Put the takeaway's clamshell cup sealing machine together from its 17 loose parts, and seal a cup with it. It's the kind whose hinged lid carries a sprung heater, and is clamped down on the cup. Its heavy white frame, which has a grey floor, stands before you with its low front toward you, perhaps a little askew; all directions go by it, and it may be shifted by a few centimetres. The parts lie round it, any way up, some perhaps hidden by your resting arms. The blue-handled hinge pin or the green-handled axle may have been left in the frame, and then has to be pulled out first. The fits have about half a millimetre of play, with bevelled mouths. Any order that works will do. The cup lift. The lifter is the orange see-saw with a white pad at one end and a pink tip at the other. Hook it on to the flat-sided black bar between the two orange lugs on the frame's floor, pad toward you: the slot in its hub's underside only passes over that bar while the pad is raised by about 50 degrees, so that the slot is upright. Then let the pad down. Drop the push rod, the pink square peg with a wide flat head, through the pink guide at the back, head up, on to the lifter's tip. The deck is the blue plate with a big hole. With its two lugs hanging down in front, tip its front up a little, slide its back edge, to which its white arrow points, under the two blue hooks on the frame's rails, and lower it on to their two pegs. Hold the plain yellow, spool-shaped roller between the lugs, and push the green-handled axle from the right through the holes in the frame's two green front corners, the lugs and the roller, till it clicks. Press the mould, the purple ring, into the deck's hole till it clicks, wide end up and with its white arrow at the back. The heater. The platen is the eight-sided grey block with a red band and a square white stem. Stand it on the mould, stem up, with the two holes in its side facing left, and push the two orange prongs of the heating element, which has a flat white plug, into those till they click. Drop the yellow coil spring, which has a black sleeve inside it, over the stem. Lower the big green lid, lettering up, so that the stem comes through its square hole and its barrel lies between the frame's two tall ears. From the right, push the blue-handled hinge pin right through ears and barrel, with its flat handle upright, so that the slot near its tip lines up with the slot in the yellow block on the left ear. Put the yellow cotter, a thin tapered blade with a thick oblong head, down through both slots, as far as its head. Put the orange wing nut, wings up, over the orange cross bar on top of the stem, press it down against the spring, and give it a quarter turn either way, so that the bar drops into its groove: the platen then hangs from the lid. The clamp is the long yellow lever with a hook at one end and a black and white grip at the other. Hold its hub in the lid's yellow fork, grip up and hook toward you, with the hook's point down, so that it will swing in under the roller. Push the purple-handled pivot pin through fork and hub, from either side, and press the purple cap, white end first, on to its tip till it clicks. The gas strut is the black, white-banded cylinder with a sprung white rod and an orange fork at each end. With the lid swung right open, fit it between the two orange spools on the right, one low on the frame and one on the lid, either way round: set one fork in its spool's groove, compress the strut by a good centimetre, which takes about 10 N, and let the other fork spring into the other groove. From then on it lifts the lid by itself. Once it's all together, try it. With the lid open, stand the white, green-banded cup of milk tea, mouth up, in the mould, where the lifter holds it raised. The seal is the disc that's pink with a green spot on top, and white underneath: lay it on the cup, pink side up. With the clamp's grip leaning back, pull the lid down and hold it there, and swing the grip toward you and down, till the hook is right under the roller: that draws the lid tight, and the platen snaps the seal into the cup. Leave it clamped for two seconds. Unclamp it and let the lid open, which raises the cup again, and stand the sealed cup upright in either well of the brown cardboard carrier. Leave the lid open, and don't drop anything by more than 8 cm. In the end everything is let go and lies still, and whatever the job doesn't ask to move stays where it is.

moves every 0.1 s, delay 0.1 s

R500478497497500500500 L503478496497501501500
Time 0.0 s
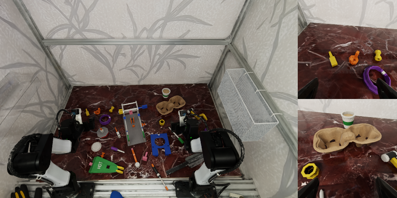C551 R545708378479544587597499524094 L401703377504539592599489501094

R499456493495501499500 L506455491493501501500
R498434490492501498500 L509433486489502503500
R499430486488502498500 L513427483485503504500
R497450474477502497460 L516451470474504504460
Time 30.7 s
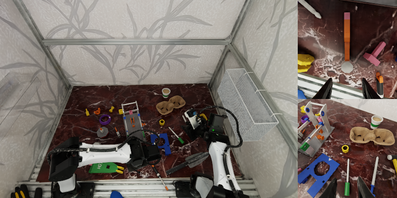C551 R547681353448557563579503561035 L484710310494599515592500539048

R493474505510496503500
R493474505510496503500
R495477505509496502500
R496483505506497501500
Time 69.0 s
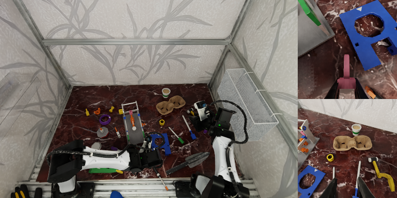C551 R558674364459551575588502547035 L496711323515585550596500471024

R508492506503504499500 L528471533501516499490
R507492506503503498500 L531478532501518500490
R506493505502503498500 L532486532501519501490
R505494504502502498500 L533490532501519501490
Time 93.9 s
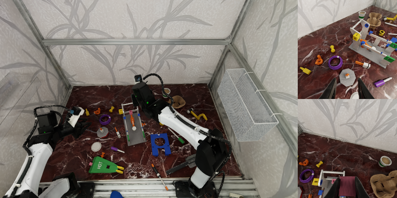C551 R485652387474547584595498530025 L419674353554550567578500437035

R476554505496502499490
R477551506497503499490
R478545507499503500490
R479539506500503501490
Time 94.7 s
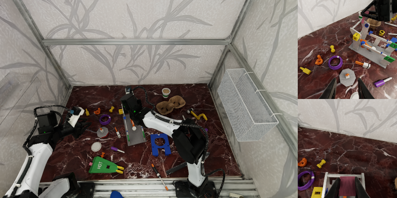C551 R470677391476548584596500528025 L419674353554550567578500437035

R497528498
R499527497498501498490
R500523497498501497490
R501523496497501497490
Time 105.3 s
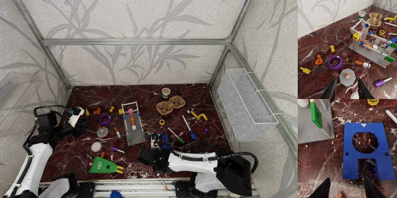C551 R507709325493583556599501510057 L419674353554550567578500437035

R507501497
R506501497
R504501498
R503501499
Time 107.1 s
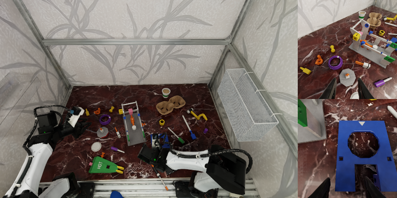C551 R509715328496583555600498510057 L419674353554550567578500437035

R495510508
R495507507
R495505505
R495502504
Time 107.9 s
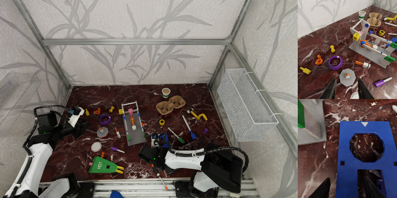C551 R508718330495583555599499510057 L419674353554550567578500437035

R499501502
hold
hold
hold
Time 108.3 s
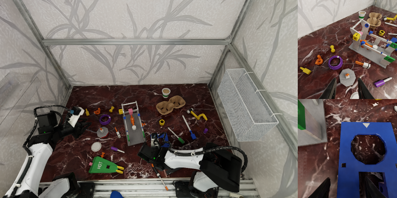C551 R508718330495583555599499511057 L419674353554550567578500437035

hold
R501501499500501500460
R500500500500501500460
R500500500500501500462
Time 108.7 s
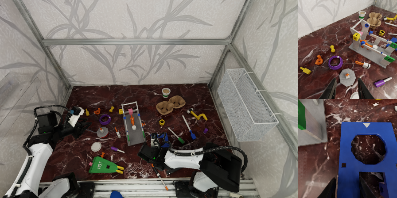C551 R508718330494583555599499511035 L419674353554550567578500437035

R500500500500500500469
R500500500500500500468
R500500500500500500468
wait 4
R500490500
R500481499
R505466506501499500490
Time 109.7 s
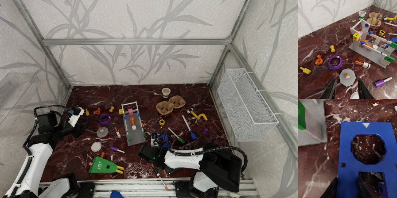C551 R508718330495583555599499511033 L419674353554550567578500437035

R509453514502497501490
R502442528503495502490
R494440537503492500490
R478451531502490498490
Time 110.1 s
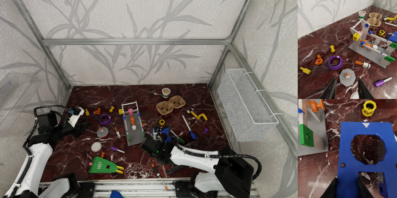C551 R510708334494583556600501510033 L419674353554550567578500437035

R468462521502489498490
R464472512501490497490
R473480506501493498490
R469479505502494500490
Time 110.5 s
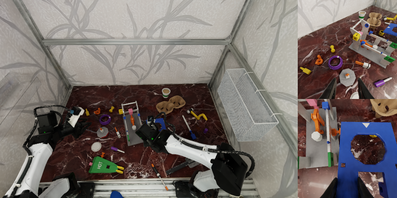C551 R501695344490582557599500517033 L419674353554550567578500437035

R464479504502495501490
R456477505502495501490
R464479505503497501490
R466482504503498502490
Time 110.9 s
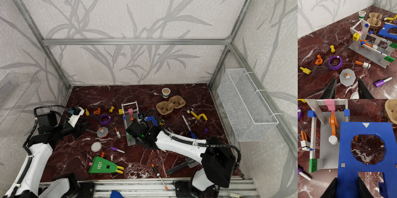C551 R490692345488582555597499523033 L419674353554550567578500437035

R467484503503499501490
R463485503504499501490
R468485503504500502490
R477490503505500502490
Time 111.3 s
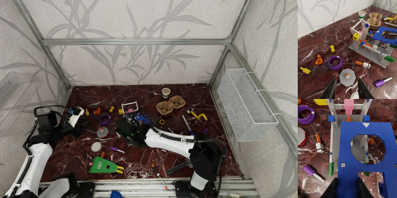C551 R479691345486583554597499526033 L419674353554550567578500437035

R483493504505501501490
R485495504505501501490
R484493505505501503490
R487492506505501504490
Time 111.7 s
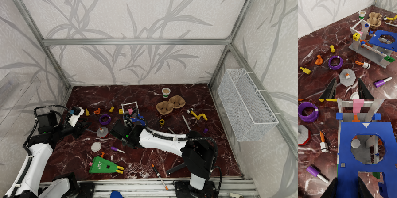C551 R475694344487583554596497527033 L419674353554550567578500437035

R489490507506501505490
R490492507506501505490
R491495506506501504490
R493499506505501503490
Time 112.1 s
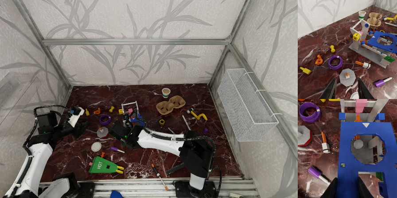C551 R473695344486583554596499527033 L419674353554550567578500437035

R495500505505501502490
R496497504504501502490
R496494504505501502490
R496492504505501502490
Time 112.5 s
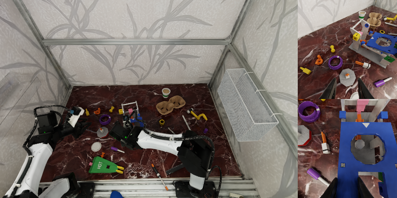C551 R473697345486583554596499527033 L419674353554550567578500437035

R496492504505501502490
R496492504504501502490
R497493503504501501490
R498494502
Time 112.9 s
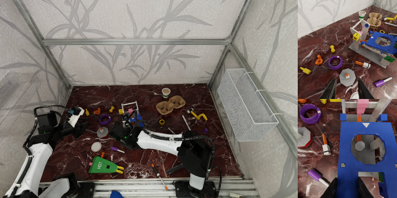C551 R472696345485581556596499527033 L419674353554550567578500437035

R498495502
R499496502
R499497501
R499497501
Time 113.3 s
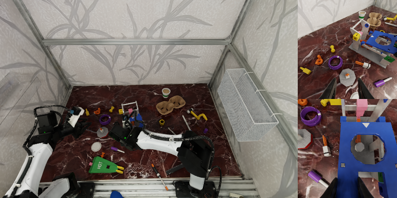C551 R472696346486580558596498526033 L419674353554550567578500437035

R499497501
R499497501
R499497501
R499497500
R499497500
R499497501
R499498500
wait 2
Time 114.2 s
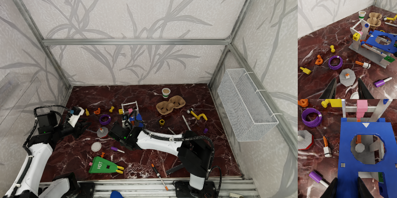C551 R472695346485580558597499526033 L419674353554550567578500437035

hold
R500503499
R500506498
R500508498500499501490
R500508498
R501508497
R502507497
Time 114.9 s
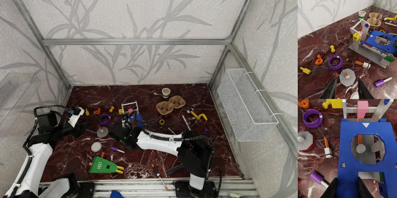C551 R471695346484579559597500526033 L419674353554550567578500437035

R502507497
R502507496
R503507496
R502506497
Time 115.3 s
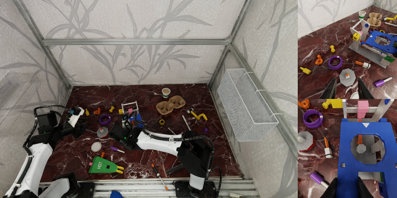C551 R471696346484579559597500526033 L419674353554550567578500437035

R501503497
hold
hold
hold
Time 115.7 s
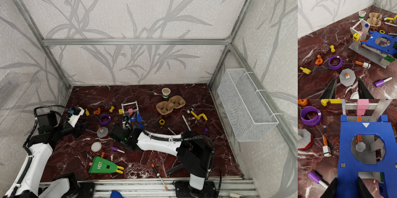C551 R472697345484580558596500526033 L419674353554550567578500437035

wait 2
R500502500
R499505500
R499506500
R498506502
R498507505501500500490
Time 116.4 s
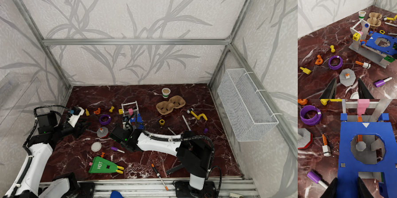C551 R472698345484580558596500526033 L419674353554550567578500437035

R498507504
R499507507
R498507509501500499490
R498508510
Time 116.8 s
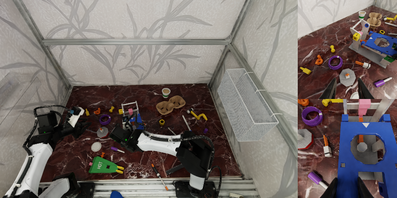C551 R471698346483579559596501527033 L419674353554550567578500437035

R497511509504500500490
R497514508507501501490
R497514507507501501490
R497511509508501501490
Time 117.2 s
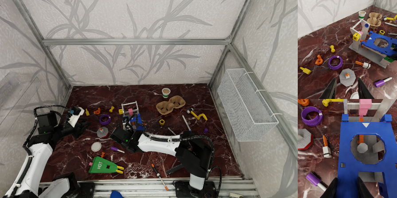C551 R471700346482577561596500528033 L419674353554550567578500437035

R497511508508501501490
R498511506508501500490
R498509506506502501490
R500500500500500500490
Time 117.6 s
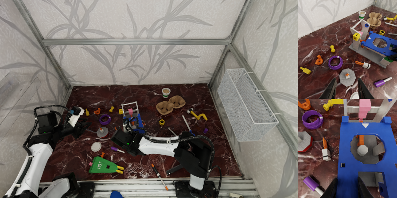C551 R471701347481573566596500528033 L419674353554550567578500437035

R500500500500500500490
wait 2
R500497499496501499490
R500493498492502497490
R501489496492502497490
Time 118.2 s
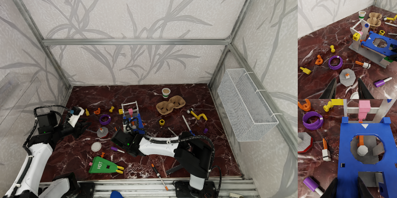C551 R471701347481573566596500528033 L419674353554550567578500437035

R502487495493502498490
R501491497496502499490
R501494498497502500490
R501495499
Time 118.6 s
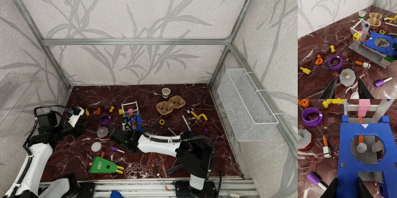C551 R471698345483577562596499527033 L419674353554550567578500437035

R500495500
R500494501
R499494501
R499494501
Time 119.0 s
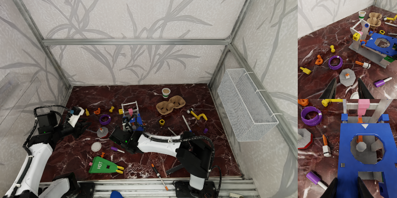C551 R472698345484578561596499527033 L419674353554550567578500437035

R499496501
hold
hold
hold
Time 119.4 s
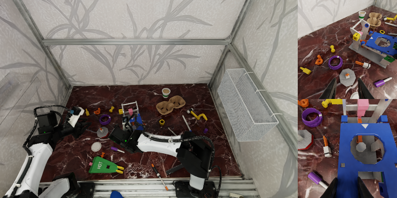C551 R471697345484578561597500526033 L419674353554550567578500437035

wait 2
R500502501
R500505501
R500507501
R499508504501499501490
R498509506
R499510506502499500490
R500512507
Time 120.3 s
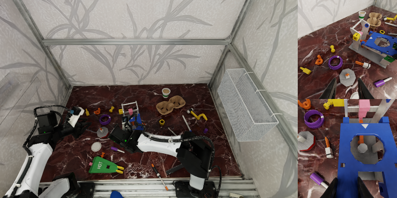C551 R471697345483577561597501526033 L419674353554550567578500437035

R501513509502500499490
R502514510
R502517509504500499490
R501520509507500499490
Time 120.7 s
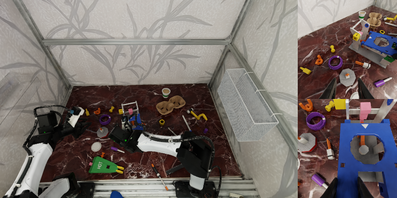C551 R470696346481576562596502526033 L419674353554550567578500437035

R501520509508500500490
R501519509509500500490
R500500500500500500490
R500500500500500500490
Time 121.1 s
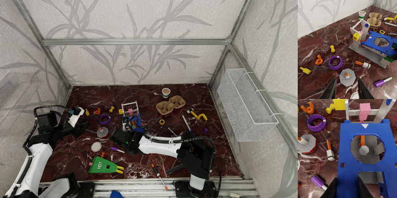C551 R470697346479573565596504526033 L419674353554550567578500437035

hold
R501503501
R502504501
R502504500
R505502501498500496490
R509499501496501493490
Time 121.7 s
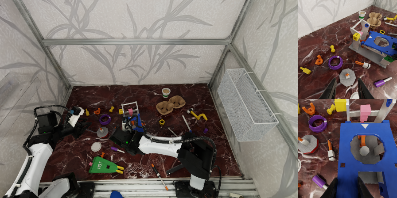C551 R470697346479574564596504527033 L419674353554550567578500437035

R508502500495501493490
R506506498496501495490
R505512496497500496490
R505513496497500496490
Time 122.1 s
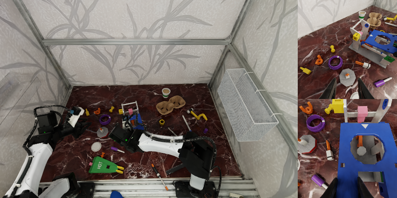C551 R471695346482576563597502526032 L419674353554550567578500437035

R504512497498500496490
R504512497498500496490
R503511498498500497490
R503511498498500497490
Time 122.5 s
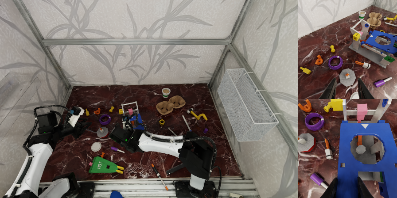C551 R471695346482576562597501526032 L419674353554550567578500437035

R502511498499500497490
R503510499
R503508499
R503505500
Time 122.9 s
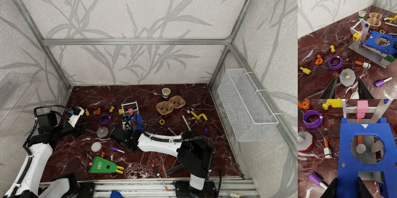C551 R471697346484577561597500526032 L419674353554550567578500437035

R501502499
R501501500
hold
hold
R500499500
R499498499
R499498499
R500498500
R500498501
R500498501
R500498501
R500498501
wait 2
R500498501
hold
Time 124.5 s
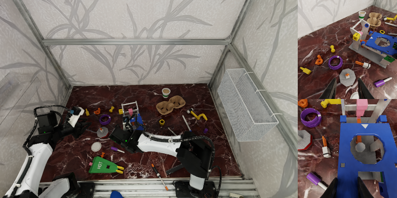C551 R472698345484578561597499526032 L419674353554550567578500437035

hold
hold
hold
hold
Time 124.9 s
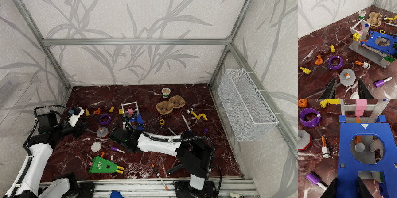C551 R472698346485578561597499525032 L419674353554550567578500437035

R497498500
R497498500
R497498500
R497498500
R497498500
R497498500
R497498500
R497498500
R497499500
R498499500
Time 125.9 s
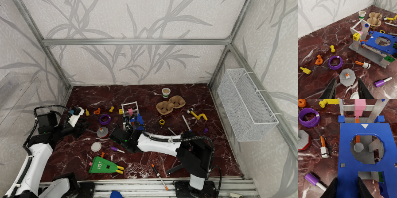C551 R473698346486578561597498525032 L419674353554550567578500437035

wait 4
R498499498
R497499498499499501490
R498499498
R498499498
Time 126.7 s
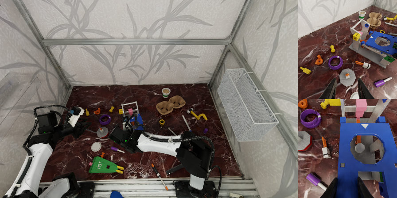C551 R472697346485577562597499525033 L419674353554550567578500437035

R499499499
hold
hold
hold
hold
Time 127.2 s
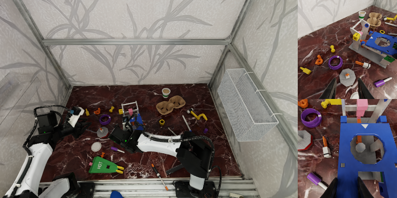C551 R472697345484578561597499526033 L419674353554550567578500437035

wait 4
R500502500
R501505500
R501506500
R501509502
R502512503501500499490
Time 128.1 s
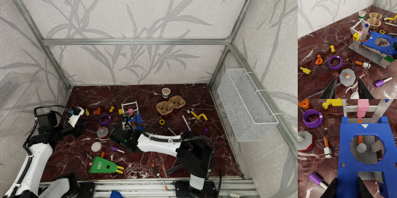C551 R471697346483577561597501526033 L419674353554550567578500437035

R503512503
R504514505
R505515507501500497490
R504516507501500497490
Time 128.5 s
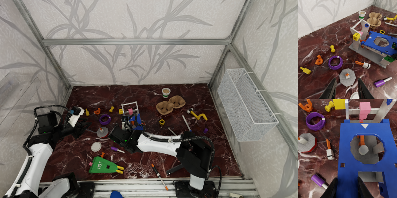C551 R470697346481576562596502526033 L419674353554550567578500437035

R503519506504500498490
R503521506507500499490
R503520507507500499490
R500500500500500500490
R500500500500500500490
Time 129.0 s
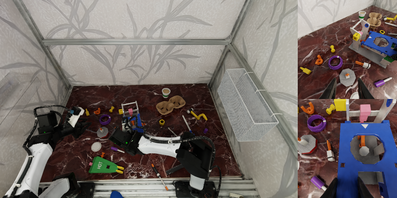C551 R469697346480573565596503527033 L419674353554550567578500437035

R502501499
R504503500
R505504501
R505504501
R509502502498502496490
R512500503496502494490
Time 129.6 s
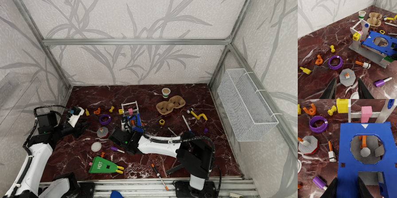C551 R469696346479573565596504527033 L419674353554550567578500437035

R511499503496502494490
R509498500496502496490
R508500495496501496490
R507502492495500497490
